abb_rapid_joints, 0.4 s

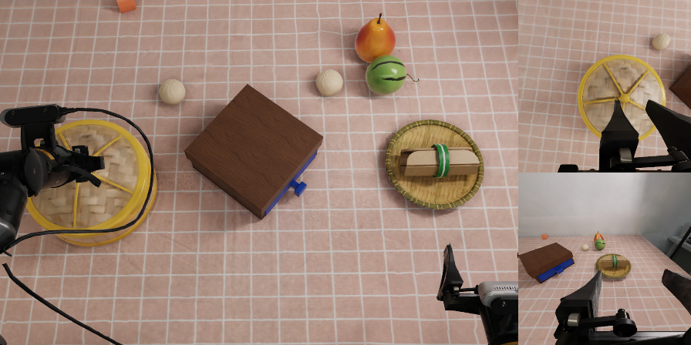R joints 2 4 -6 -10 25 10, 179 -311 187, 95 -6 -30, -6 -100 1, 99. L joints 2 87 -62 -2 42 1, 372 310 149, 44 2 -90, 4 -100 0, 44. Camera 16 7 941, 38 0 -93, -5 -100 -2
T_ROB_R: MoveAbsJ [1.6,3.8,-6.5,-9.8,24.6,10.4], vmax, fine, tool0;
T_ROB_R: g_MoveTo 98.9;
T_ROB_L: MoveAbsJ [2.4,86.9,-62.2,-1.6,42.1,0.9], vmax, fine, tool0;
T_ROB_L: g_MoveTo 44.2;

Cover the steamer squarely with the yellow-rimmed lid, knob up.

T_ROB_R: g_MoveTo 99.5;
T_ROB_L: MoveAbsJ [1.9,68.8,-45.0,-0.8,36.4,-3.5], vmax, fine, tool0;
T_ROB_L: g_MoveTo 99.4;
